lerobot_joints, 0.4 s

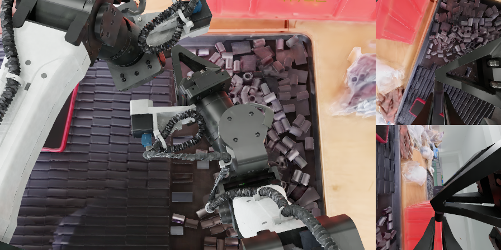R joints 14 103 35 66 -16 -84, 435 -20 158, 86 51 -3, 9 -8 99, 11. L joints -17 116 112 -69 10 50, 427 19 168, 23 -24 -94, -92 -38 -13, 15. Camera 130 -68 787, 30 5 -95, 2 -100 -5
{"right_j1.pos": 14.4, "right_j2.pos": 103.2, "right_j3.pos": 34.8, "right_j4.pos": 66.3, "right_j5.pos": -16.3, "right_j6.pos": -84.2, "right_grip.pos": 12, "left_j1.pos": -17.0, "left_j2.pos": 115.9, "left_j3.pos": 112.1, "left_j4.pos": -68.8, "left_j5.pos": 9.6, "left_j6.pos": 50.1, "left_grip.pos": 16}

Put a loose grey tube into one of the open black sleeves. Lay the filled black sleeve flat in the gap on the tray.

{"right_j1.pos": 14.6, "right_j2.pos": 101.8, "right_j3.pos": 35.0, "right_j4.pos": 64.1, "right_j5.pos": -16.4, "right_j6.pos": -89.3, "right_grip.pos": 0, "left_j1.pos": -17.0, "left_j2.pos": 115.9, "left_j3.pos": 112.1, "left_j4.pos": -68.8, "left_j5.pos": 9.8, "left_j6.pos": 50.1, "left_grip.pos": 0}
